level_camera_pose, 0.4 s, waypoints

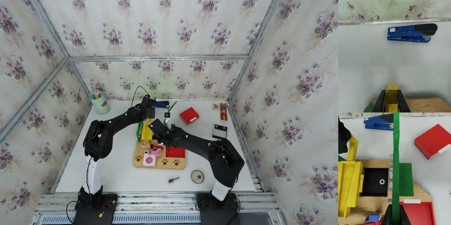R -10 729 469, 3 71 70, 100 0 -5, 8. L -137 770 646, 4 72 69, 100 -1 -5, 16. Camera 887, 0 77 64, 100 0 0
R497682367503571570600500495008 L466693411504572569600499495016

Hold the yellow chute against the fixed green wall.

R497682367503571570600500495000 L465692412504572570600499495000
